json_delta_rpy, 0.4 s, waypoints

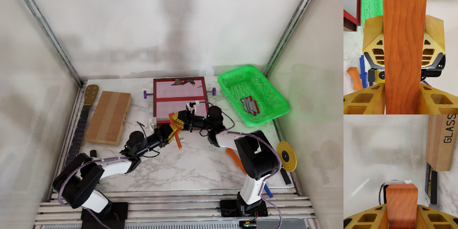R 354 -8 200, 17 99 -2, -2 -2 -100, 26. L 298 -8 201, 50 -87 -3, 3 -2 100, 26. Camera -104 1 986, 52 0 -85, -2 -100 -1

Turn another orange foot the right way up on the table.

{"right": {"position": {"x": 0.5, "y": -0.4, "z": 0.0}, "rotation": {"roll": 0.0, "pitch": -0.1, "yaw": -0.1}, "grip": 0.19}, "left": {"position": {"x": 0.5, "y": -0.3, "z": -0.1}, "rotation": {"roll": -0.2, "pitch": -0.1, "yaw": 0.2}, "grip": 0.16}}
